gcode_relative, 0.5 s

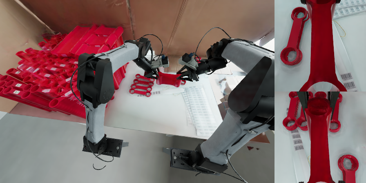R 406 -160 128, 6 77 -63, 100 -8 -2, 37. L 411 -46 108, -6 -70 -71, -100 6 3, 35. Camera 43 2 551, 48 13 -87, 13 -99 -8

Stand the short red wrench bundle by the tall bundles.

T1 G91 G1 X-1.0 Y-1.0 Z0.3 A0.1 B0.5 C-0.1 S71.7
T2 G91 G1 X0.3 Y-0.3 Z0.2 A-0.1 B0.1 C-0.2 S0.0
